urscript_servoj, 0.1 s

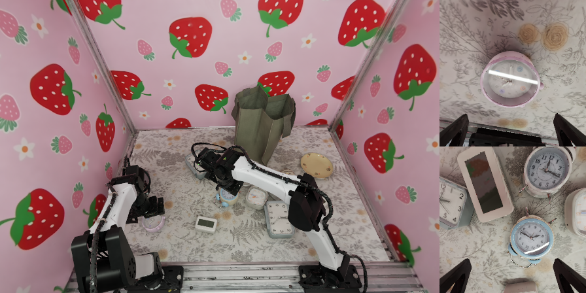R joints 55 126 117 -68 17 85, 318 54 130, 36 -1 -93, -51 -84 -19, 95. L joints 12 75 50 -65 0 -3, 192 347 91, -1 -1 -100, 26 -97 1, 95. Camera -135 56 886, 65 2 -76, 0 -100 -2
servoj([0.9536, 2.2053, 2.0433, -1.1951, 0.3048, 1.4870]) # right
rq_move(1) # right
servoj([0.2037, 1.3133, 0.8718, -1.1408, -0.0069, -0.0541]) # left
rq_move(1) # left

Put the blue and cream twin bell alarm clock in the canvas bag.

servoj([0.9912, 2.3117, 2.1608, -1.3796, 0.3599, 1.6104]) # right
rq_move(0) # right
rq_move(0) # left
